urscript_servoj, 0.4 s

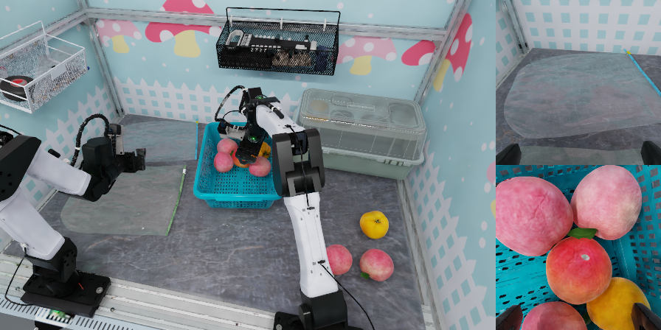R joints 25 139 127 -54 -7 -59, 506 -45 89, 31 29 -91, 95 -11 29, 88. L joints -3 87 23 46 -11 -4, 395 317 119, 94 15 -31, 15 -99 -1, 94. Camera -242 -194 744, 71 14 -69, 19 -98 0
servoj([0.4393, 2.4209, 2.2129, -0.9435, -0.1284, -1.0361]) # right
rq_move(14) # right
servoj([-0.0566, 1.5195, 0.3987, 0.8012, -0.1958, -0.0654]) # left
rq_move(0) # left

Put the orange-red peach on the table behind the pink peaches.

servoj([0.4524, 2.5130, 2.2403, -0.8614, -0.1274, -1.0324]) # right
rq_move(15) # right
